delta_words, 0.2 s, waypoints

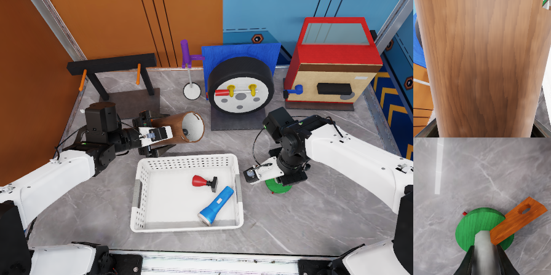R 177 662 248, 0 100 1, -25 -1 97, 26. L -143 573 361, 78 44 45, 15 57 -81, 83. Camera 720, -5 86 50, 100 6 0

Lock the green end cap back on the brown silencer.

R left 1 up 16 away 1 tipaway 0 close 26 L right 0 close 41
